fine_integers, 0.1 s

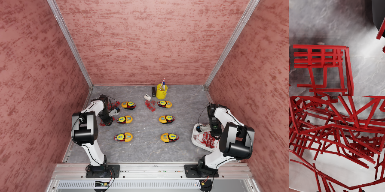R 193 -441 84, -32 -40 -86, 93 -29 -22, 35. L 321 330 33, -4 0 -100, -77 -64 3, 51. Camera -113 59 888, 63 -1 -77, 0 -100 1
19317,-44141,8422,23004,18004,-7834,3546,32058,32995,3300,28255,-13242,-536,5076

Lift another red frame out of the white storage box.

19351,-44149,10042,23031,18021,-7859,2899,32331,32908,8736,28372,-13294,-189,5202
